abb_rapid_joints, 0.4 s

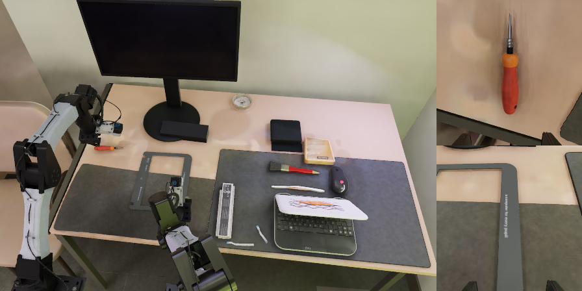R joints 33 67 16 14 27 20, 292 -134 74, 85 0 -53, -1 -100 -1, 52. L joints -3 137 130 -69 -1 81, 519 207 90, 23 1 -97, -97 -11 -23, 51. Camera -288 -311 1076, 63 5 -77, 7 -100 0
T_ROB_R: MoveAbsJ [32.8,66.8,16.3,13.6,27.3,19.5], vmax, fine, tool0;
T_ROB_R: g_MoveTo 51.9;
T_ROB_L: MoveAbsJ [-2.8,136.8,129.7,-69.4,-1.2,80.8], vmax, fine, tool0;
T_ROB_L: g_MoveTo 51.3;

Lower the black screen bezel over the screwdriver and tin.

T_ROB_R: MoveAbsJ [30.0,84.6,15.6,31.2,24.4,17.1], vmax, fine, tool0;
T_ROB_R: g_MoveTo 51.7;
T_ROB_L: MoveAbsJ [-2.0,139.6,126.3,-64.1,0.1,80.9], vmax, fine, tool0;
T_ROB_L: g_MoveTo 52.1;
